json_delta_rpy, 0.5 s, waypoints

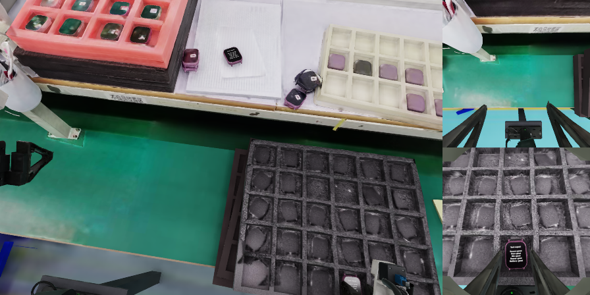R 143 -312 122, 58 -1 -82, 0 -100 0, 43. L 277 347 312, 48 -1 -88, 0 -100 0, 92. Camera 170 -23 699, 40 6 -92, 14 -99 0

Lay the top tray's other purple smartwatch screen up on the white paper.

{"right": {"position": {"x": -0.7, "y": -0.3, "z": -13.1}}, "left": {"position": {"x": 0.1, "y": 0.0, "z": 0.1}}}
